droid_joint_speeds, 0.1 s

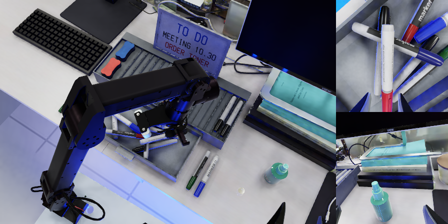R joints 12 1 1 -2 1 10, 241 -256 164, 98 19 -8, 18 -97 -17, 88. L joints -32 119 104 -88 -5 -173, 302 133 90, -22 18 -96, 65 76 -1, 29. Camera 25 -26 867, 38 21 -90, 48 -88 0

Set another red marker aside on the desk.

[0.00, 0.00, 0.00, 0.00, 0.00, 0.00, 0.00, 0.02, -0.03, -0.43, 0.39, 0.00, 0.05, 0.67]
